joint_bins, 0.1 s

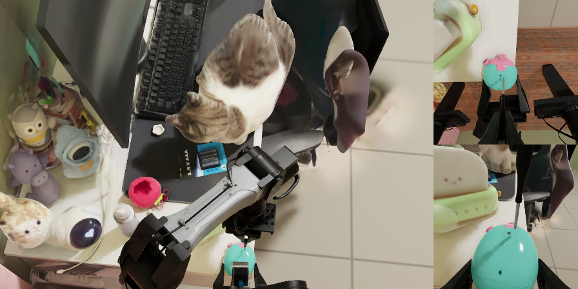R joints 92 115 33 -32 70 114, 154 -54 14, 94 -11 -32, -12 -99 0, 69. L joints -53 120 106 -87 9 -38, 196 -70 118, -24 6 -97, -24 -97 0, 8. Camera -115 27 1219, 43 -5 -90, -11 -99 0

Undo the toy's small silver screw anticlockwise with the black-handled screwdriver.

128 128 128 128 128 128 170 128 128 129 128 128 128 0
